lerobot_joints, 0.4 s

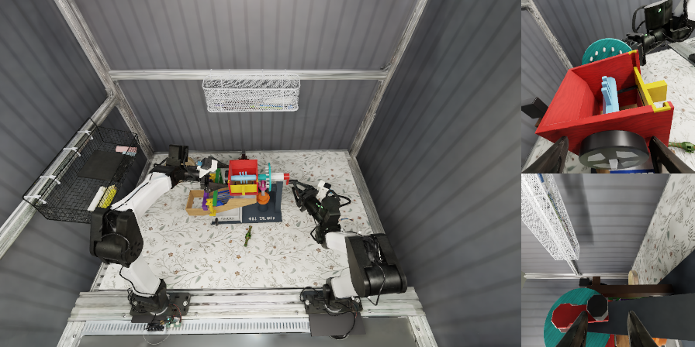R joints 3 83 22 61 -26 90, 378 -196 192, 85 52 -2, -2 0 -100, 36. L joints -10 102 81 -24 69 61, 385 77 254, 8 -96 -25, -95 0 -30, 73. Camera -119 -55 894, 63 0 -78, -1 -100 -1
{"right_j1.pos": 3.5, "right_j2.pos": 82.8, "right_j3.pos": 22.1, "right_j4.pos": 60.5, "right_j5.pos": -26.3, "right_j6.pos": 89.5, "right_grip.pos": 40, "left_j1.pos": -9.9, "left_j2.pos": 102.2, "left_j3.pos": 81.3, "left_j4.pos": -24.4, "left_j5.pos": 69.0, "left_j6.pos": 61.1, "left_grip.pos": 80}

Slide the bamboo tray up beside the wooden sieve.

{"right_j1.pos": 0.5, "right_j2.pos": 72.7, "right_j3.pos": 17.2, "right_j4.pos": 54.2, "right_j5.pos": -30.5, "right_j6.pos": 84.5, "right_grip.pos": 40, "left_j1.pos": -5.1, "left_j2.pos": 98.8, "left_j3.pos": 85.8, "left_j4.pos": -40.8, "left_j5.pos": 67.0, "left_j6.pos": 62.7, "left_grip.pos": 81}
